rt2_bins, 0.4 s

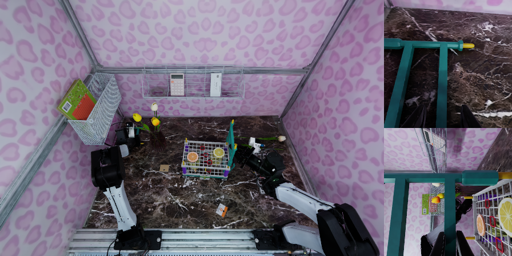R 329 -114 242, 66 75 0, 0 0 -100, 12. L 537 429 38, 78 5 -62, 6 -100 0, 39. Camera -81 59 886, 63 1 -77, 0 -100 -1

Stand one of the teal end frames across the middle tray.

0 128 128 122 127 129 128 255 128 128 128 128 128 128 152
